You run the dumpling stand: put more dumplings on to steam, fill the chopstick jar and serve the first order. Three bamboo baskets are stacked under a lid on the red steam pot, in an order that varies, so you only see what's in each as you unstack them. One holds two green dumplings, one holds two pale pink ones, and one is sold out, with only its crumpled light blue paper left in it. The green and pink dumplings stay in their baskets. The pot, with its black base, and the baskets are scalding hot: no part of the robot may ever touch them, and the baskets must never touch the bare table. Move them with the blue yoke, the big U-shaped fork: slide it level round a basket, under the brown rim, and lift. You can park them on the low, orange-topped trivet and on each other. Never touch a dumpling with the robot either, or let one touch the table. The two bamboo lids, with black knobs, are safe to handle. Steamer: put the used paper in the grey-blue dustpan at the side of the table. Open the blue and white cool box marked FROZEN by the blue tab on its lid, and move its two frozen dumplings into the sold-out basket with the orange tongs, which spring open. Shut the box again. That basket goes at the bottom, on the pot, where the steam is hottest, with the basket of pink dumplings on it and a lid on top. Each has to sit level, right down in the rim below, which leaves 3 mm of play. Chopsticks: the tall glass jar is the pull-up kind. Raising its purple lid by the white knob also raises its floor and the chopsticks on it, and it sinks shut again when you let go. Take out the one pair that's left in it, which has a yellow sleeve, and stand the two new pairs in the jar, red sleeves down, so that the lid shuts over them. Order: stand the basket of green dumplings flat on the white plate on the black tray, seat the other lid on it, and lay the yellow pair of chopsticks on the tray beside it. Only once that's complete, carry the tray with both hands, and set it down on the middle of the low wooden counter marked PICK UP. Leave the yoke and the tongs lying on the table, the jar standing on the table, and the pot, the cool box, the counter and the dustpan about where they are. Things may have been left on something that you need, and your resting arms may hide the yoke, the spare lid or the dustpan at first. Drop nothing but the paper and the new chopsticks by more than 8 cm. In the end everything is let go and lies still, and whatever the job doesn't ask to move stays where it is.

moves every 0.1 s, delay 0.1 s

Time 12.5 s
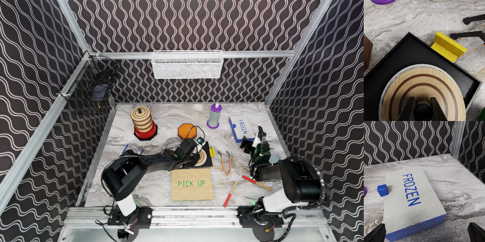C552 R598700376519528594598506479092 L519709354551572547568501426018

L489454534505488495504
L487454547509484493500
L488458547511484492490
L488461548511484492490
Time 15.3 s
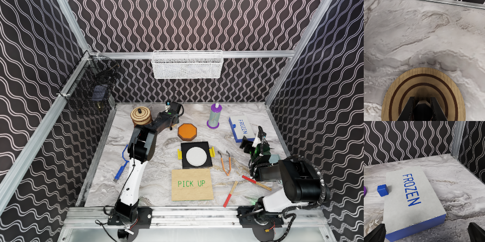C552 R598700376519528594598506479092 L476714422482575563597504523018

L498491518510498499504
L498493518510498499500
L498496516509498499490
L498499515508499499490
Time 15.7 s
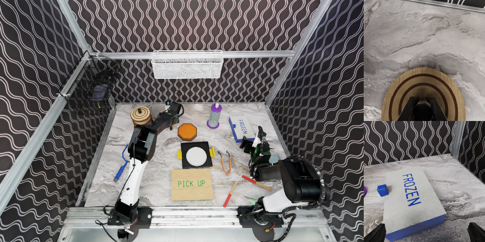C552 R598700376519528594598506479092 L476715423482574565597503524018

L498500513508499499504
L498500512507499500500
L498499510506499500490
L497499509505499500490
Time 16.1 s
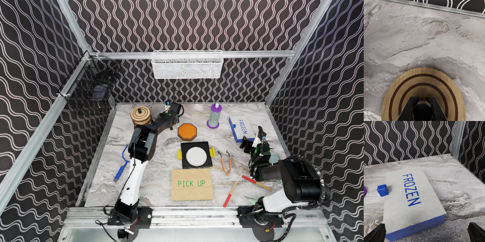C552 R598700376519528594598506479092 L476715424482572567597502525018

L497499509505500500504
L498499509505500500500
L498499508504500500490
L498499506503500500525
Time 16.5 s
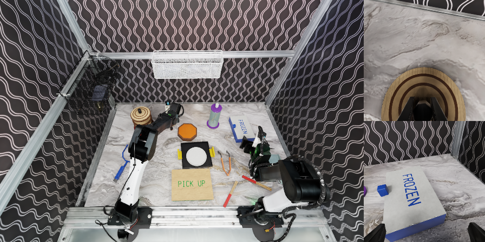C552 R598700376519528594598506479092 L476715425482571568597501525018

L498499504502500500525
L499497503502500500518
L502493503
L503493502
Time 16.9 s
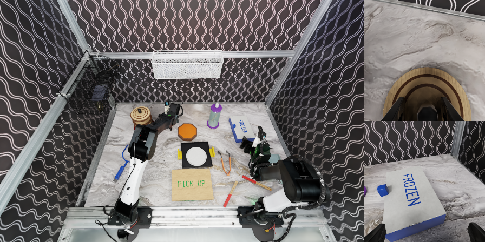C552 R598700376519528594598506479092 L475716426481570569597501526042

L503493502
L503494502
L503494501
L502494501
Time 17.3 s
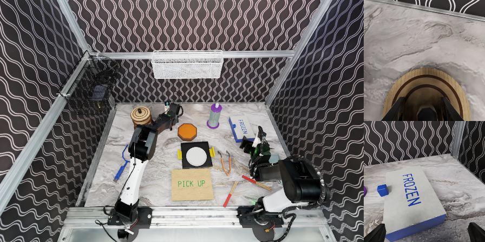C552 R598700376519528594598506479092 L475716426481570569597501526042

L502495501
L501495501
L501495501
L501495501
L500495501
L500496501
L500496501
L501496501
L500496501
L500496501
L500496501
L501496500
L500496501
L500496501
L500496501
L500496501
L500496501
L500497500
L501497500
L500497501
L500497501
L500497501
R499499502498500503500 L502482497
R497497504497500506500 L504468493502500499500
R497496505497500506500 L503465493
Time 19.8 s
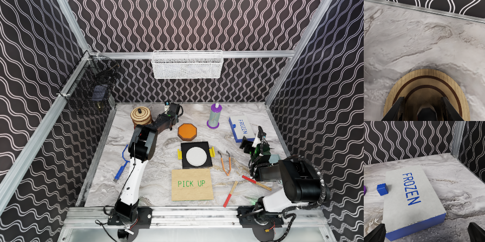C552 R598700376518529594598506479092 L475715426481570569597501526042

R494491509495501511500 L506460490502501499500
R492492510492501516500 L508464487501502500500
R492494508492500514500 L507481488
R492497507491500516500 L516485488500506500500
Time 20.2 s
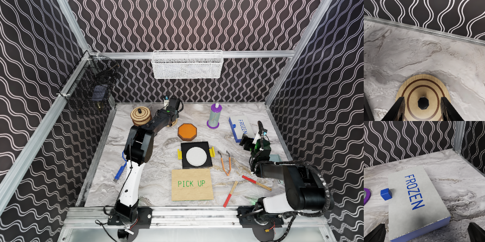C552 R597697379517534593596514478092 L477700425483566573597498525042

R491503505488500517500 L525486489501511499500
R491502505488501517500 L528487489502512498500
R491496506489501518500 L535487488503516498500
R491495506488501519500 L540487488505518497500
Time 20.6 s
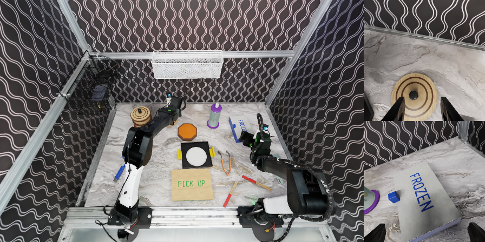C552 R595696381511544589594525476092 L482692422489563577598496518042

R491496505489501518500 L539490490505517497500
R490496505489500518500 L542491490506518497500
R491499503488501518500 L544489490507518497500
R492499503488501518500 L543490490507518497500
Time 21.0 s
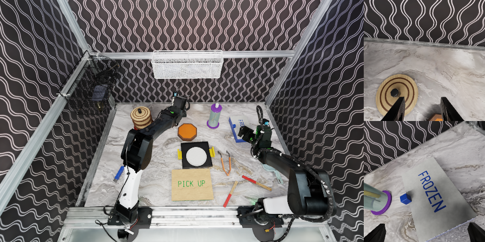C552 R592693384503553585589538473092 L493686419501558581600493503042

R492500505487501518500 L546488489508518497500
R492501504486501519500 L547487489509518497500
R492501504486501518500 L544488489509518497500
R491500503486501519460 L546488489510518497500
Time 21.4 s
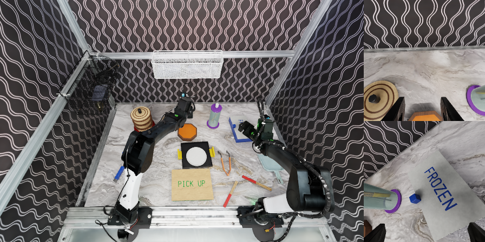C552 R589691387495560579581549468092 L506681416515552584599492487042

R490500503486501519460 L547488489511519497500
R491500502487501518460 L543489490510517497500
R491499503487501519481 L545489490512518497500
R490498503486501520490 L547489490513519497500
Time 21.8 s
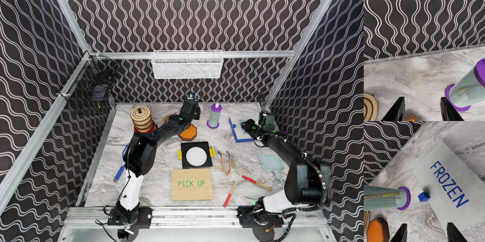C552 R587689390486567573572557462040 L518677413529543585596491472042

R491498503487501518500 L541493492511517498500
R490497503486501520500 L544496493512518498500
R488497503485501522500 L548500494514520498500
R491499501487501518500 L539506497511516499500
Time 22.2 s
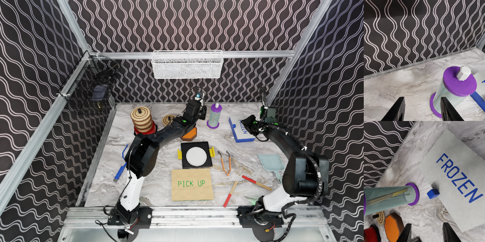C552 R585687393475571566562564455035 L528669410541531586591493459042

R489497500486500519500 L539512499511517499500
R488496500485500521500 L539513501511517499500
R487493504483500524500 L538511503512517499500
R486492505483501526500 L535510503512516499500
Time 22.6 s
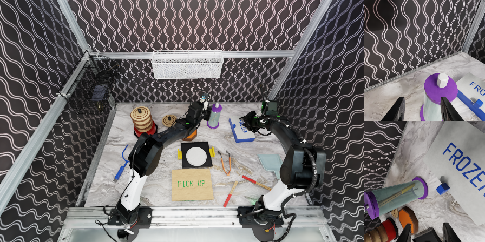C552 R582685396463572559550569447035 L537669410552523582585498447042

R484493502481500527500 L527509501509512499500
R483493501481500528500 L520509500506509499500
R483492500480500528500 L516509499504507499500
R483492500480500529500 L514510499502506499500
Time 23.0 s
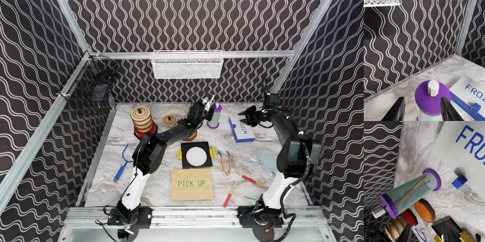C552 R579682401448569550533571438035 L541669411558517580581501441042

R483491500480500529500 L513513499501506500500
R483490500480500529500 L513514499501505500500
R483489499480500529500 L511514499501504500500
R483487500480500529500 L507511499
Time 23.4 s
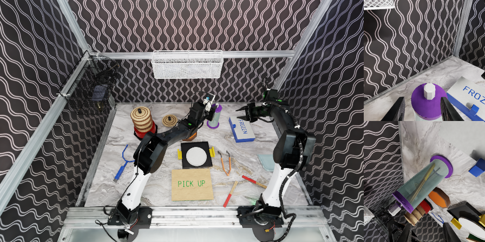C552 R576679405433562541517567427035 L543670411560515578579502439042

R484487500480500530500 L503504500
R485487499480500528500 L499498500
R488490496483500523500 L498497501
R490490496484500521500 L498499501
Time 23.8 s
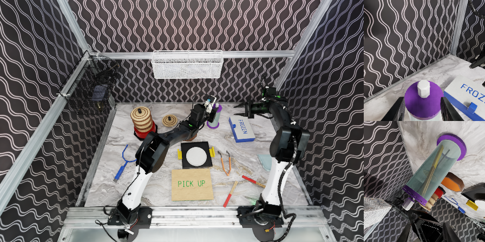C552 R572677408421550534502558419035 L545672411562514577577502437042

R491490496486500519500 L498500501
R492491498487500519500 L498500501
R493493498488500516500 L498501501
R494493498488500516500
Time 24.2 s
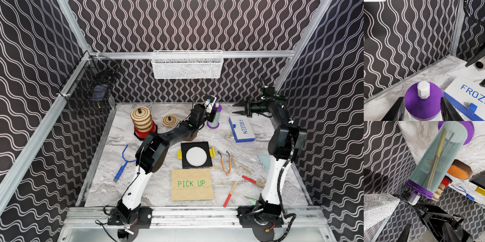C552 R570674409415542531494551414035 L545671411562514577577502437042

R494492499488500516500
R495493498490499514500
R496495497491499511500
R497497495493499508500
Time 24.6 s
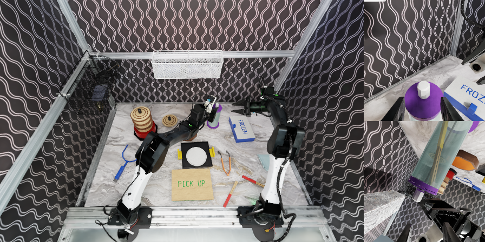C552 R568673410411536529489545411035 L545671411562514577577502437042

R498498494494499507500
R498498494494499506500
R498499494494499506500
R499500495495500505500
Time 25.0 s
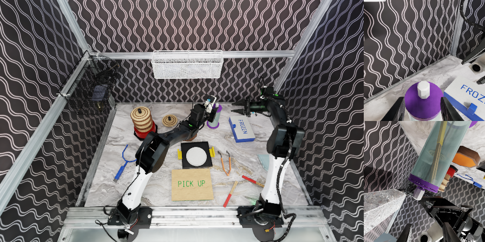C552 R568672410410534528488543410035 L545671411562514577577502437042

R500500497497500503500
R501501498
R501502499
R500502499
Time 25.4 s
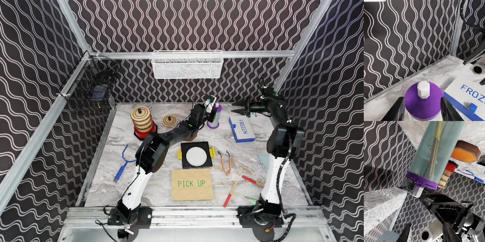C552 R568672409409532527487540409035 L545671411562514577577502437042

R500502500
R500502500
R500502500
R500502500
R500502500
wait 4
L504513505498500502500
L509526511496500503500
L510528512496500503500
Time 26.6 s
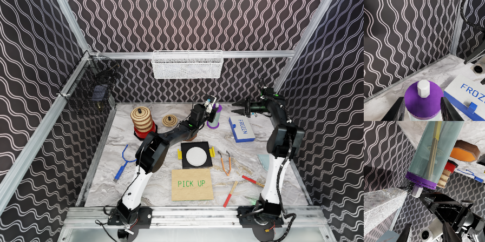C552 R568672409409532527487539409035 L545672411562515577577502437042

L513527514496500503500
L513521513497500502500
L514509516
L513506516500500499500
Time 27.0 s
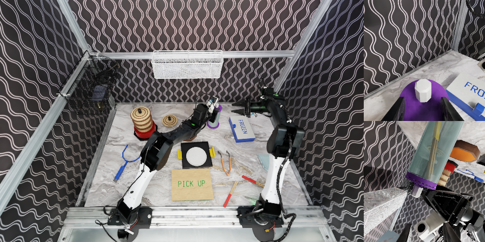C552 R568672409409532527487539409035 L549677415562518576577502437042

L509502510501500499500
L504499504501500499500
L501499501
L501499502
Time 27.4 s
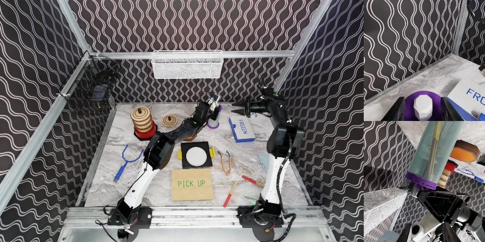C552 R568672409409532527487539409035 L551676418562516577577502437042

L501499502
L501499502
L502499501
L502499501
L501499501
hold
L501501501500500500473
L501502501500500500473
L501503501500500500485
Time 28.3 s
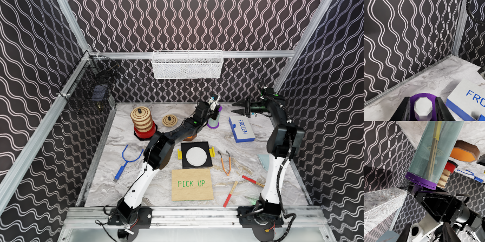C552 R568672409409532527487539409035 L551675418562515577577502437024

L500504501
L500504501
L500504500
L500485499500500500507
L498466497
L497454497501500499500
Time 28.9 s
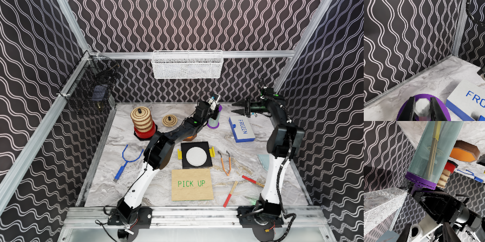C552 R568672409409532527487539409035 L551675418562515577577502437018

L496446495
L495442494
L494438493
L493435492502500498500
